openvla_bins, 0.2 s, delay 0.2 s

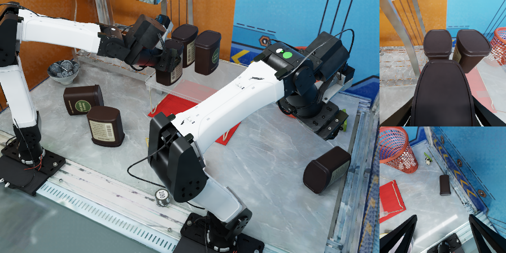R 277 -11 785, 48 37 80, 56 57 -60, 94. L -67 -213 1089, 44 -13 89, 86 36 -37, 70. Camera 807, 0 -73 -68

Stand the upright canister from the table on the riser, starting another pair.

130 129 131 130 129 124 255 128 128 128 127 127 127 255
